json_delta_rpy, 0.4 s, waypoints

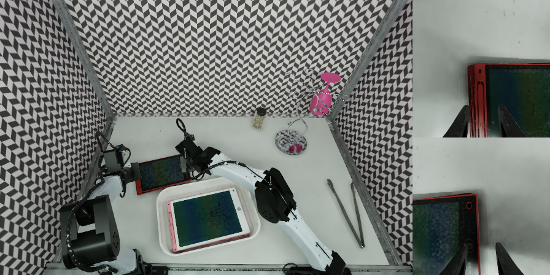R 423 151 44, 52 26 -81, 24 -96 -15, 33. L 371 373 63, 62 -1 -79, 24 -95 19, 31. Camera -120 75 882, 63 0 -77, 1 -100 0

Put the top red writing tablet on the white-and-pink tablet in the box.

{"right": {"position": {"x": 0.4, "y": -0.1, "z": -0.9}, "rotation": {"roll": -0.3, "pitch": 0.0, "yaw": 0.1}, "grip": 0.35}, "left": {"position": {"x": -11.2, "y": 8.5, "z": -14.1}, "rotation": {"roll": 2.7, "pitch": 3.7, "yaw": 1.4}, "grip": 0.33}}
